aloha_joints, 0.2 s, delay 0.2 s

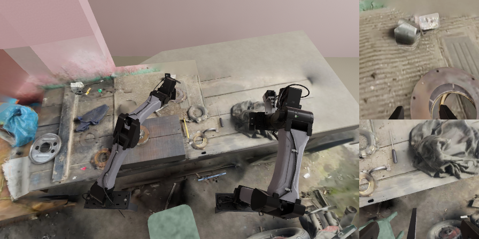R joints -14 76 98 -85 -4 -11, 270 -362 299, 44 -2 -90, -4 -100 0, 92. L joints -28 151 132 -27 -18 -19, 614 46 47, 73 -2 -69, -4 -100 -1, 40. Camera -95 -46 976, 48 2 -87, 2 -100 -1
[-0.480, 2.642, 2.312, -0.473, -0.322, -0.325, 0.44, -0.247, 1.335, 1.711, -1.486, -0.078, -0.193, 1.00]

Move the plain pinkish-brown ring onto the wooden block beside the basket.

[-0.478, 2.665, 2.242, -0.409, -0.308, -0.295, 0.44, -0.247, 1.335, 1.711, -1.486, -0.078, -0.193, 1.00]
